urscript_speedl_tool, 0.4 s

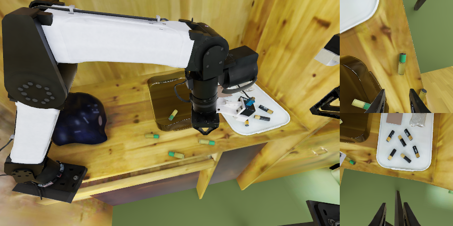R 303 243 206, -17 87 46, 94 0 35, 26. L 78 357 250, 12 99 1, -12 3 -99, 36. Camera 439, -6 75 66, 100 7 0

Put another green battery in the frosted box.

speedl(in_tool([0.000, 0.000, 0.000, 0.00, 0.00, 0.00]), a=5) # right
rq_move(183) # right
speedl(in_tool([0.003, 0.001, 0.023, -0.02, 0.01, 0.08]), a=5) # left
rq_move(157) # left
